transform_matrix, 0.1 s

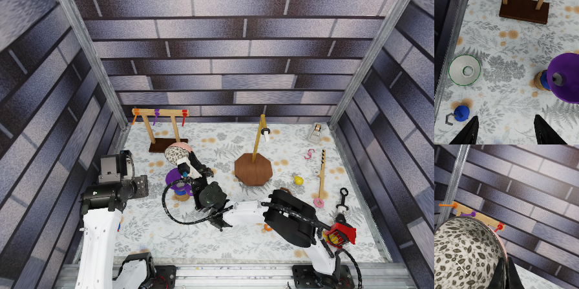R 339 149 265, 93 27 24, 16 -91 39, 5. L 239 334 229, 56 8 -82, 13 -99 0, 60. Camera -120 59 893, 63 0 -78, 0 -100 0
right matrix: -0.328 0.164 0.930 0.339 0.322 -0.907 0.273 0.149 0.888 0.389 0.244 0.265; gripper: 0.005
left matrix: 0.815 0.134 0.565 0.239 0.108 -0.991 0.080 0.334 0.570 -0.004 -0.822 0.229; gripper: 0.060

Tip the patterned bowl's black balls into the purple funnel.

right matrix: -0.369 0.184 0.911 0.331 0.360 -0.875 0.323 0.159 0.857 0.447 0.257 0.237; gripper: 0.000
left matrix: 0.814 0.134 0.565 0.239 0.108 -0.991 0.080 0.334 0.570 -0.004 -0.821 0.229; gripper: 0.061
